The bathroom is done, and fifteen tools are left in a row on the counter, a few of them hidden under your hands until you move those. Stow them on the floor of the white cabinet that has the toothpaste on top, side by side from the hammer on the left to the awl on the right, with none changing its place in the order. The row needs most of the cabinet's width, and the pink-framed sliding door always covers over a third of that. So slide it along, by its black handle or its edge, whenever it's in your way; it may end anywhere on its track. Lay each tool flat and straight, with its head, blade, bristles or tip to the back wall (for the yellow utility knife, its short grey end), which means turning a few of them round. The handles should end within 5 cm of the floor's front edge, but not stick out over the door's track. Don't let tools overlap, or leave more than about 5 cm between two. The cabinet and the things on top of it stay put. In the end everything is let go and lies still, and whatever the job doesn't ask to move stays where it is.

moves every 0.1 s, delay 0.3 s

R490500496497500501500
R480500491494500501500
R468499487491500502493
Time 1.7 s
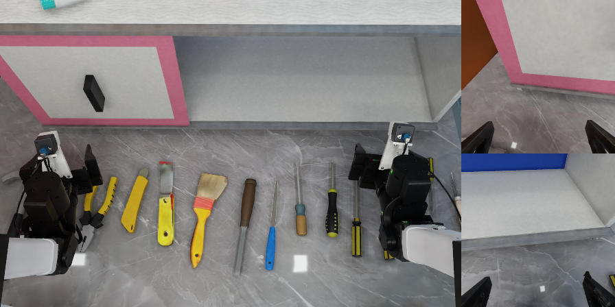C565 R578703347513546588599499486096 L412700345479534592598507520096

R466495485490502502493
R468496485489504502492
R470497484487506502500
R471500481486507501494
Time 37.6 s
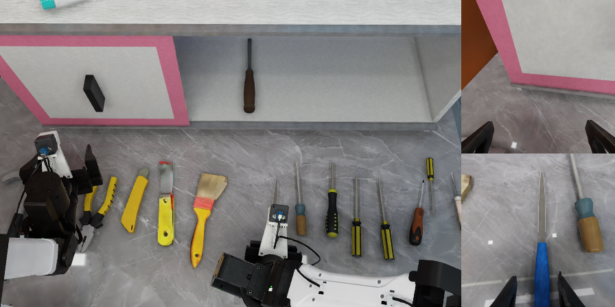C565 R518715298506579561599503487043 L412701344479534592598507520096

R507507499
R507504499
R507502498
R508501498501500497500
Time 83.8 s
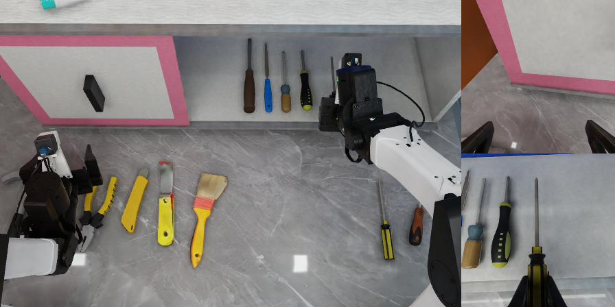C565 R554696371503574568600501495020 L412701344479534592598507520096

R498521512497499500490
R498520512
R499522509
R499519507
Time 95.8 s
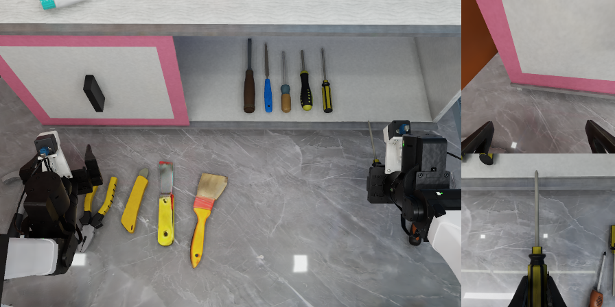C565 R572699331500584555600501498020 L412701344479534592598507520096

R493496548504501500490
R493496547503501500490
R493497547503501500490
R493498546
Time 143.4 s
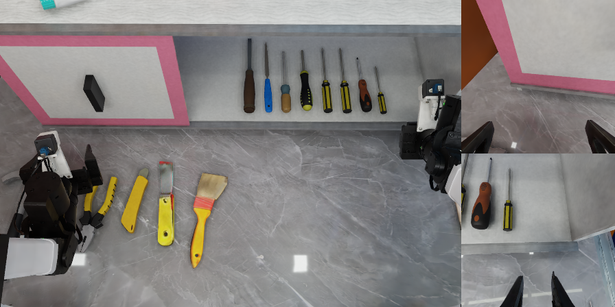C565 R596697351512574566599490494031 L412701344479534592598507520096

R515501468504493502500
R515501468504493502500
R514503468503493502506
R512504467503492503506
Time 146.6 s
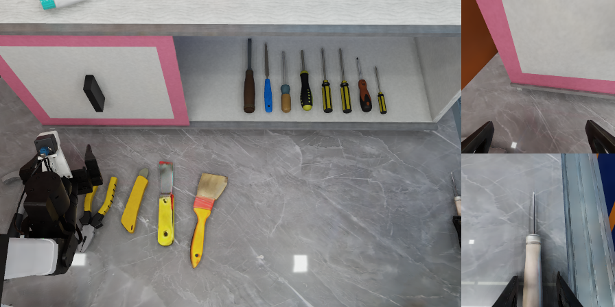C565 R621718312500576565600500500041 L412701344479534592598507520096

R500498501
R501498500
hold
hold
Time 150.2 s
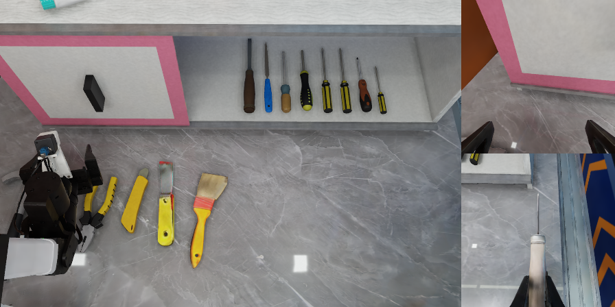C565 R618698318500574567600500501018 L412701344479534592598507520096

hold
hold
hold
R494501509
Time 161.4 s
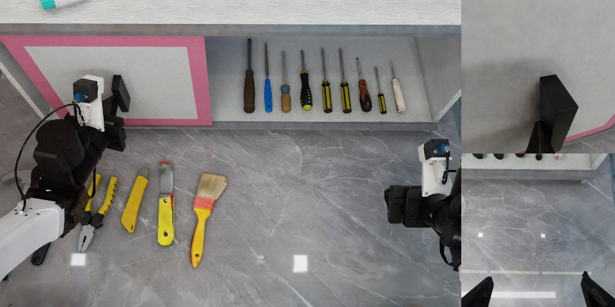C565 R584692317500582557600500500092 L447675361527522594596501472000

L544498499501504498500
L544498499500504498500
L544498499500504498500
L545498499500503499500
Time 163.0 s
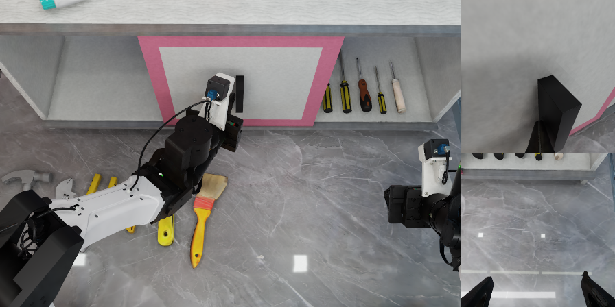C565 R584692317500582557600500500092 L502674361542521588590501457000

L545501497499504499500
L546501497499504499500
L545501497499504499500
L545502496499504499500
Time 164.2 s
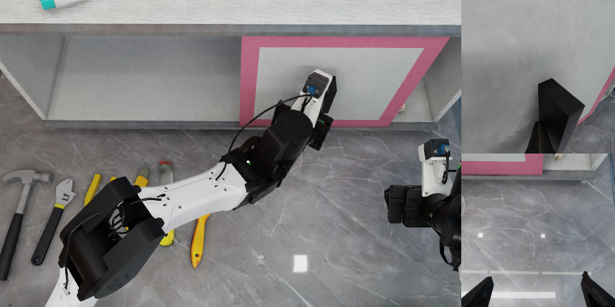C565 R584692317500582557600500500092 L543674361552520583584501446000

L521505496
L520506495498503500500
L518506494
L517506494
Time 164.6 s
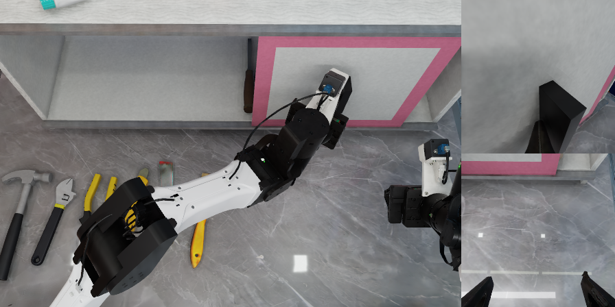C565 R584692317500582557600500500092 L549673361554520582584500445000

L516506494
L515506494
L515506495499502500500
L516506495
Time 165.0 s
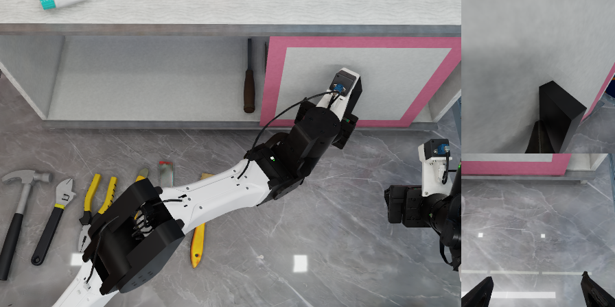C565 R584692317500582557600500500092 L554673361554521581583500444000

L514506494
L510507494
L507507495
L507507495
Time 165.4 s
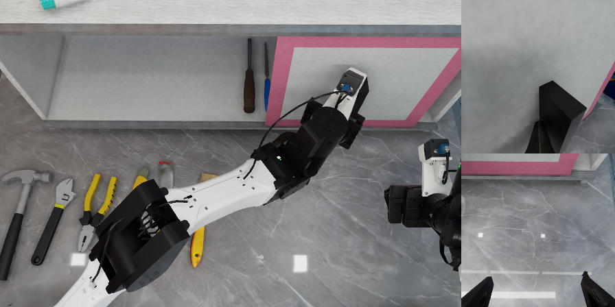C565 R584692317500582557600500500092 L556673361555521581583501444000

L507506495
L507506495
L506506495
L505506495
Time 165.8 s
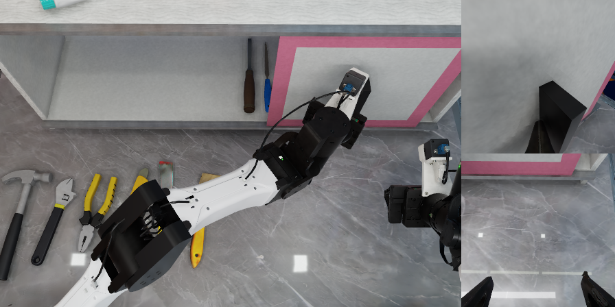C565 R584692317500582557600500500092 L557673361555521581583501444000

L504506495
L503505496
L502504498
L501503499
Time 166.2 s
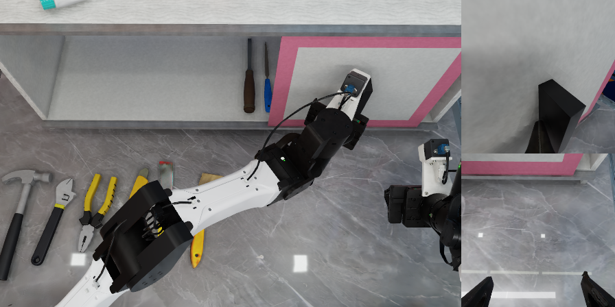C565 R584692317500582557600500500092 L558674361555521581583500444000

L500503499
L500503500
L500503500
L500502500
L500502500
L500502500
hold
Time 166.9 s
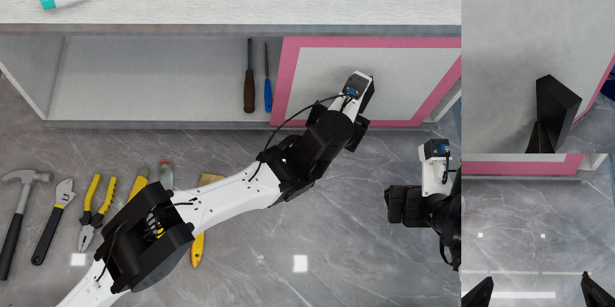C565 R584692317500582557600500500092 L559674360555521581582500443000

hold
L499502500
hold
L488504497498500501514
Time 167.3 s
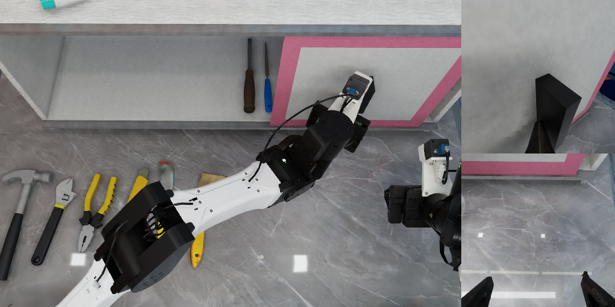C565 R584692317500582557600500500092 L559674360556521580582500443000

L477506494497499501506
L464504490496497502500
L455482492498494499500
L451455496501492494505
L451443498503491491505
L449448501503490491506
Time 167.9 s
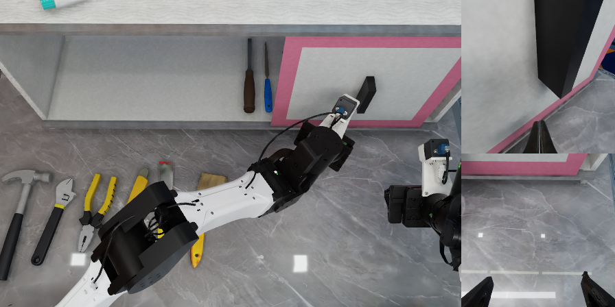C565 R584692317500582557600500500092 L553691354556535575580503440003

L446461503502489493500
L445472502500489496500
L445476501500489497500
L446474500500489497500
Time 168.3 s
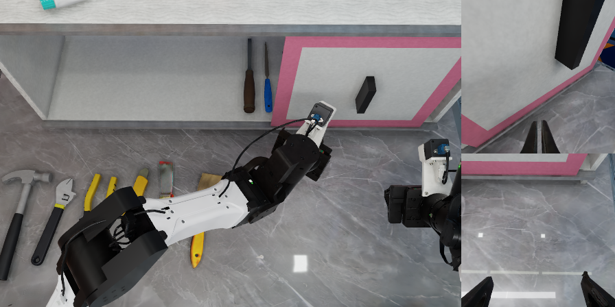C565 R584692317500582557600500500092 L541687349555537575581500441007

L446472500500489497500
L446473500500489497505
L445477499500489498505
L444482498499489499505
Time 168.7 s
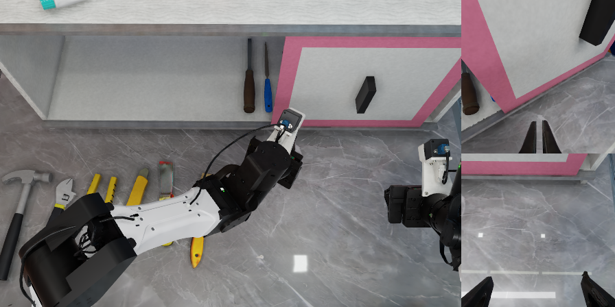C565 R584692317500582557600500500092 L528688345550542576584498445008

L444485497498490500500
L444486497498490500500
L444486496498490500500
L445487495499490500505
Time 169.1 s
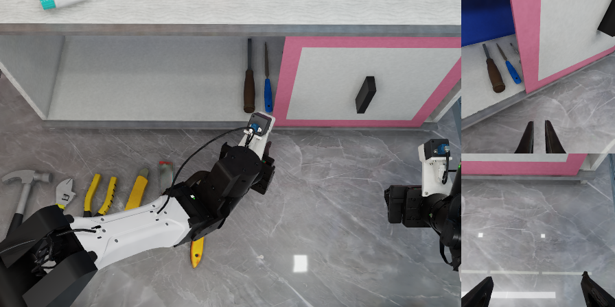C565 R584692317500582557600500500092 L512688341546546576586496450014

L445489494498490501505
L445491494498490501500
L445492494498490502500
L444493494498490502500
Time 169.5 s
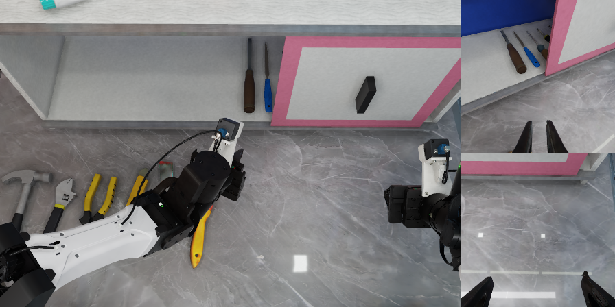C565 R584692317500582557600500500092 L500688338543550576588495453017

L445494493498491502500
L445495492497491503506
L445497491497491503506
L446498490497492504505
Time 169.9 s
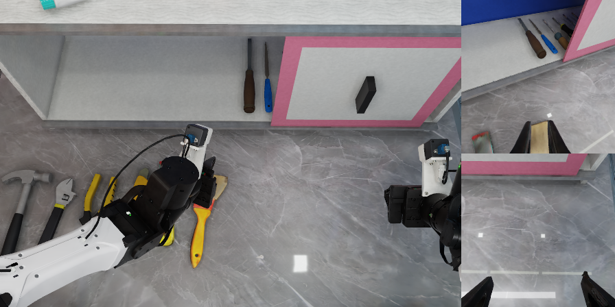C565 R584692317500582557600500500092 L486689335538554575591494458019

L445500489497492504500
L446501489497493505500
L446501488497493505500
L447502487497494506505
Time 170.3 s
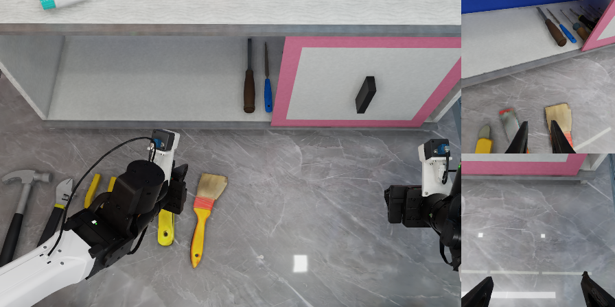C565 R584692317500582557600500500092 L472690331534558574593492464025

L447503486496494506505
L448504486496495507505
L449505485496495507500
L449506483495496507500
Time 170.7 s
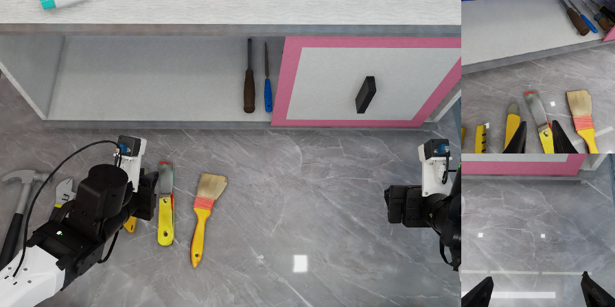C565 R584692317500582557600500500092 L458692328529562573595492470029

L450507482495496507500
L451507482495496507500
L453508481495497507500
L453508480494498506506
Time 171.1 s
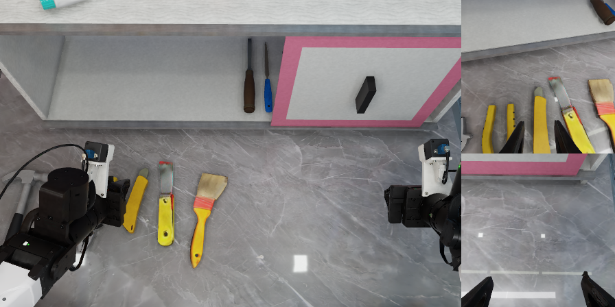C565 R584692317500582557600500500092 L443693325523566571597492476032

L454508480494499506506
L456508479494499506505
L458507480495500507500
L459505481495501507500
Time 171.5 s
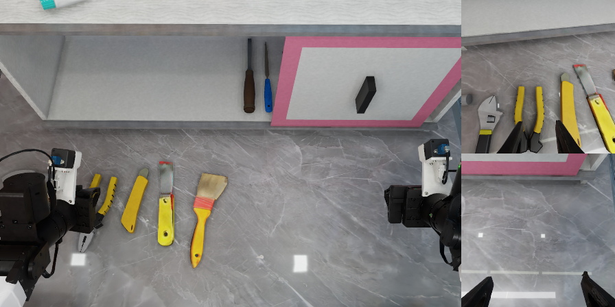C565 R584692317500582557600500500092 L428696321517571568598493482036

L459504482495501507500
L459502483495501506500
L459498485497501507500
L461496487498502507506
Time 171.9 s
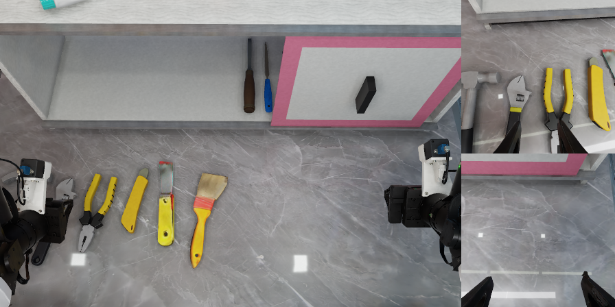C565 R584692317500582557600500500092 L414700315513576564599494487039

L464496487497502507506
L476494491498503506500
L478494492499502506500
L479494491499502506500
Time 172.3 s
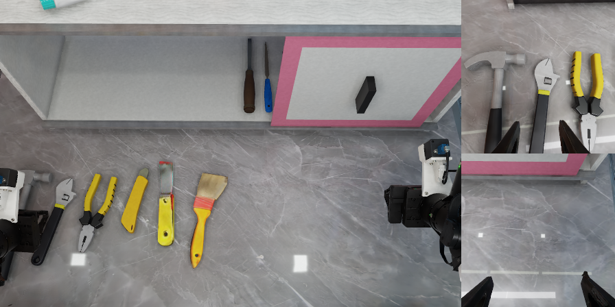C565 R584692317500582557600500500092 L400703310510580559599494491045

L480495491498500505500
L481494492498500505500
L483493493498500505500
L483494493498499505500
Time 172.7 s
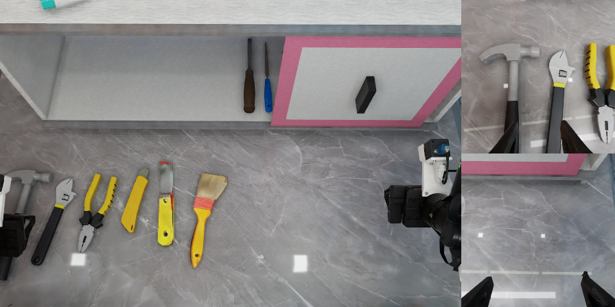C565 R584692317500582557600500500092 L395703309509581558599496491045

L486494494498499504500
L487494493499499504500
L486494493499499504500
L485493493498499504500
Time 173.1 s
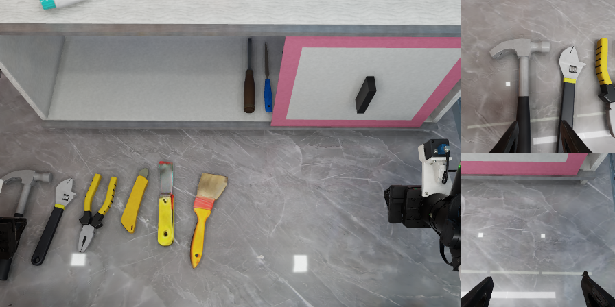C565 R584692317500582557600500500092 L391704308508582557600497491045

L486493494498499504500
L488493494498499504500
L491493494499499503500
L493493494499499503500
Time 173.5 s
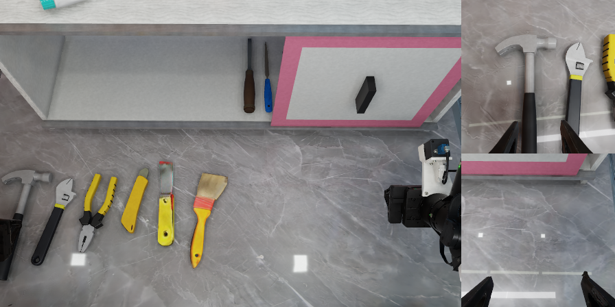C565 R584692317500582557600500500092 L389704307507582556600498491045

L494493495499499503500
L494492496499499503500
L494492496499499503500
L495493496499499503500
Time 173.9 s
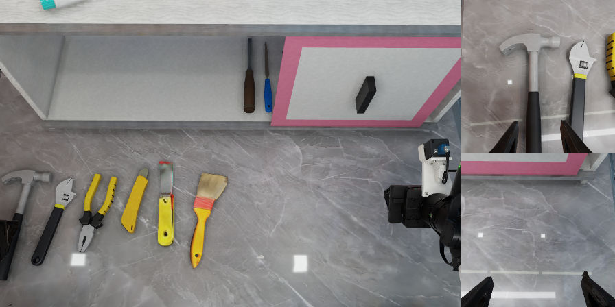C565 R584692317500582557600500500092 L388705307507583556600498491045

L497496496
L498498497
L498500498
L497500498
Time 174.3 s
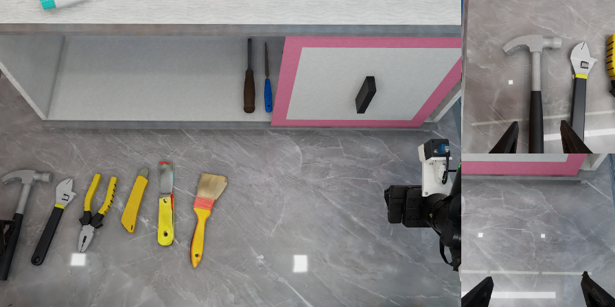C565 R584692317500582557600500500092 L387703306506583556600499491045

L498500499
hold
hold
hold
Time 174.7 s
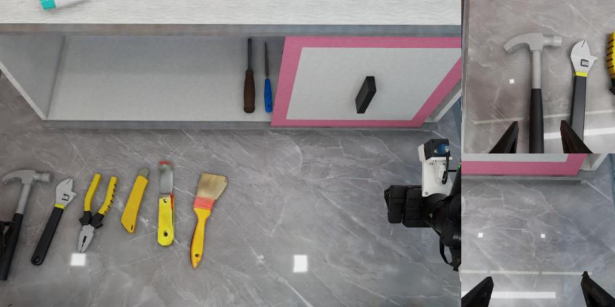C565 R584692317500582557600500500092 L386703306505583555600500492045

hold
L500506507505500499500
L501512513510500499500
L502519517515501498500
L505524518517501496500
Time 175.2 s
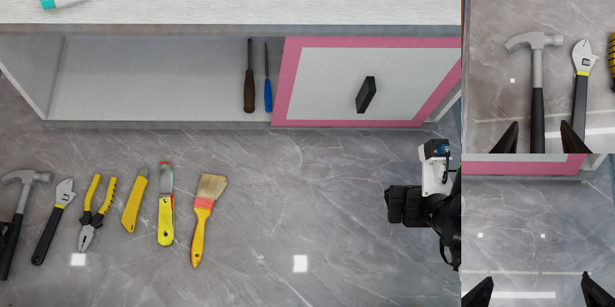C565 R584692317500582557600500500092 L386703306504583555600501492045

L504523518515501496500
L501517517513500497500
L500509514510500498500
L501508510508500498500
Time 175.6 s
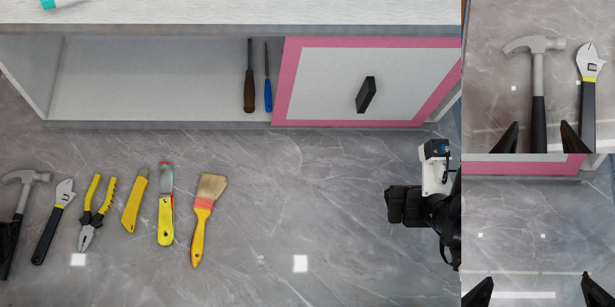C565 R584692317500582557600500500092 L386709308504578563600501491045

L504509507506501498500
L506513504504501497500
L508513502502501496500
L507512501502501496500
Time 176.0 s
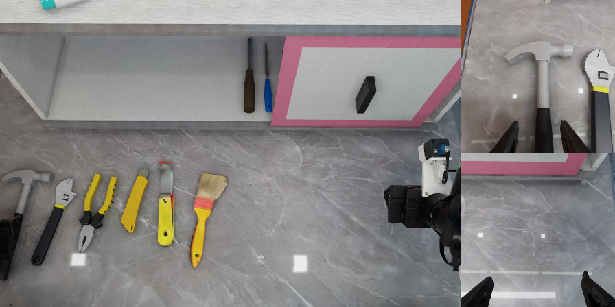C565 R584692317500582557600500500092 L385712312503573568600503492045

L507512501502501496500
L508514500502501496500
L509512499501501495500
L508509499502501496500
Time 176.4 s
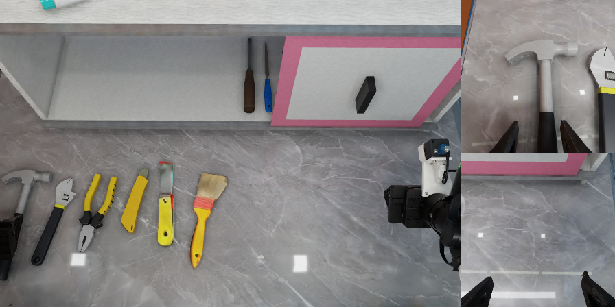C565 R584692317500582557600500500092 L384714313502572569600504492045

L508506499502501496500
L508506499502501496500
L510506498501501495500
L510507498501501495500
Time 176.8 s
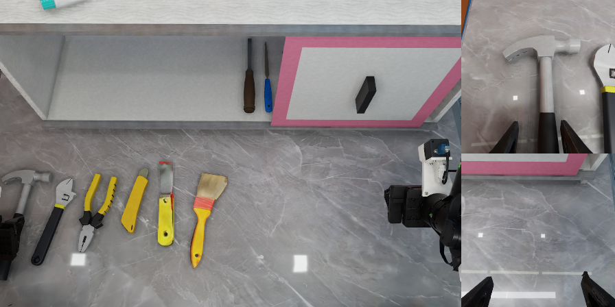C565 R584692317500582557600500500092 L384716313502572569600504492045

L509506498500501495500
L505503499500500497500
hold
hold
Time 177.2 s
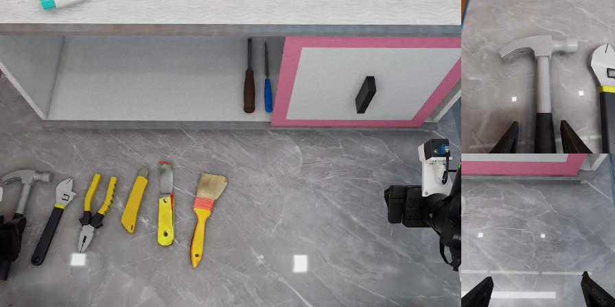C565 R584692317500582557600500500092 L385717312504571570600502491045

hold
hold
hold
L500500500500500500461
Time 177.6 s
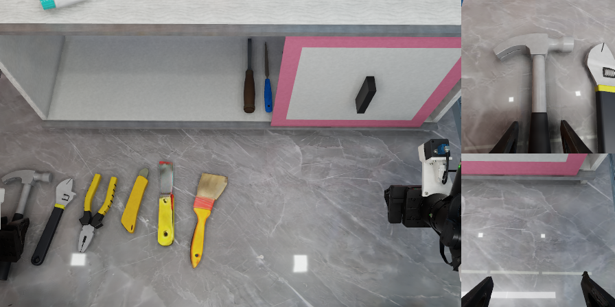C565 R584692317500582557600500500092 L386718312506571570600500491045

L500500500500500501461
L500500500500500501480
L500500500500500500486
L500500500500500500486
